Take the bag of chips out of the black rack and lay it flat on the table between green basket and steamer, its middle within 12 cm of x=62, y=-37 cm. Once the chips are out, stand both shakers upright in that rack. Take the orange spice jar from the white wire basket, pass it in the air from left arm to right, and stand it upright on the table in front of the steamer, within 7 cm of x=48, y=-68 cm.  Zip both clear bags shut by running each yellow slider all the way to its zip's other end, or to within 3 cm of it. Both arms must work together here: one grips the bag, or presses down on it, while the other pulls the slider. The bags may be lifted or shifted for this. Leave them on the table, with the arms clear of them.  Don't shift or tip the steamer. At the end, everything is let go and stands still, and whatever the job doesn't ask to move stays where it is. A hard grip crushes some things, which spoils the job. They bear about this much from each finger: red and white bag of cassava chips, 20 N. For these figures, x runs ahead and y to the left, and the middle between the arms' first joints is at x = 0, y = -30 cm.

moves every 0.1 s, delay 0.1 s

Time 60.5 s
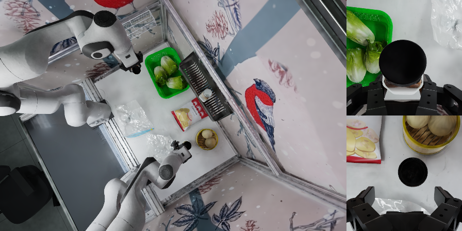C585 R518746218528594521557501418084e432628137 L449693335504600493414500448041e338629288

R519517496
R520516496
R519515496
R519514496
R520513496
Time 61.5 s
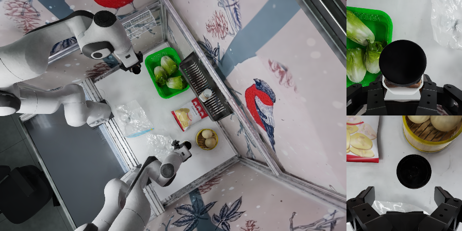C585 R519753219527594521557502418084e437627144 L449693335504600493414500448041e338629288

R519502496
R519502496
R517502496
R514502497
R508502499
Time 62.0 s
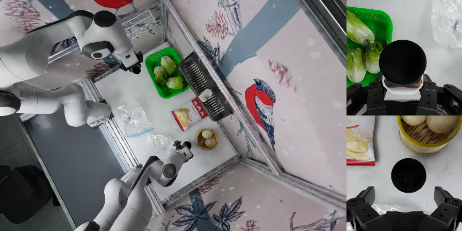C585 R523754218528594520555501417084e439627146 L449693335504600493414500448041e338629288

R503501500
hold
R497498500
R497497500
R497497500
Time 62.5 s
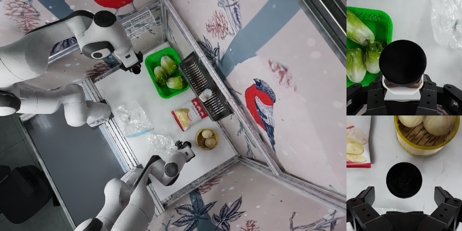C585 R524754218528594519556500417084e440627148 L449693335504600493414500448041e338629288

R497497500
R497497500
R497497500
R497497500
R497498500
R496499500
R496500499
R496501499
R497501499
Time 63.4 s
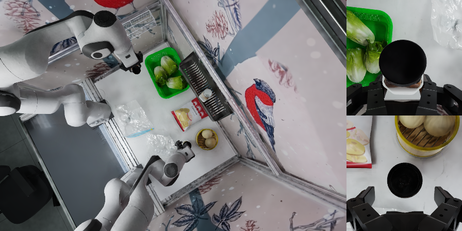C585 R524754218528594519556500417084e440627147 L449693335504600493414500448041e338629288

hold
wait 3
R505510502
R510520504
R513530506
R516540508
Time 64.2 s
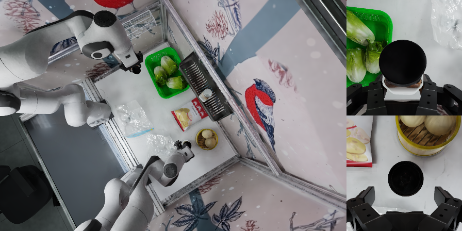C585 R524755218529594520556501417084e442627149 L449693335504600493414500448041e338629288

R516541508
R516538509
R516529509
R516521509
R514514508
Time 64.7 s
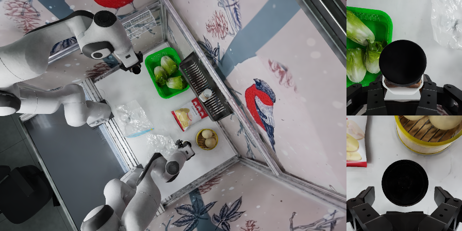C585 R525766219527594520557501418084e449628159 L449693335504600493414500448041e338629288

R512509506
R510507505
R510506504
R509506504
R509506504
